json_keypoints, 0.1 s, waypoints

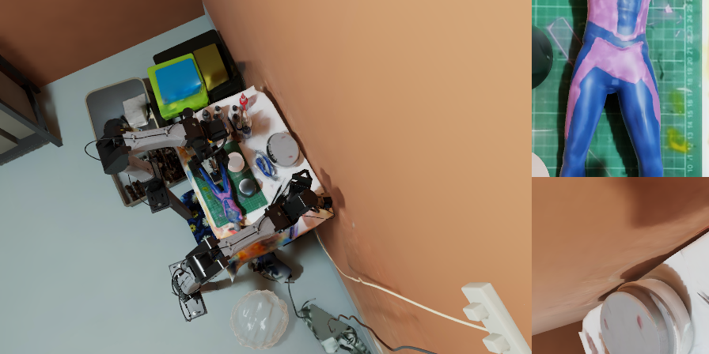R 519 -23 170, 56 59 -58, -28 -52 -80, 86. L 238 139 116, 5 -46 -88, -99 -11 0, 91. Camera 272 -289 1450, 10 25 -96, 93 -36 0
{"right": {"points": [451.4, -94.2, 239.3, 533.8, 4.1, 212.2, 503.7, -50.9, 127.1]}, "left": {"points": [231.8, 194.6, 222.2, 182.8, 133.1, 115.9, 293.4, 144.9, 116.3]}}

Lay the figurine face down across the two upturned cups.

{"right": {"points": [448.5, -99.1, 264.1, 530.7, 1.4, 244.9, 506.2, -51.5, 156.3]}, "left": {"points": [233.3, 190.8, 218.3, 180.7, 130.3, 112.8, 292.5, 139.9, 111.3]}}
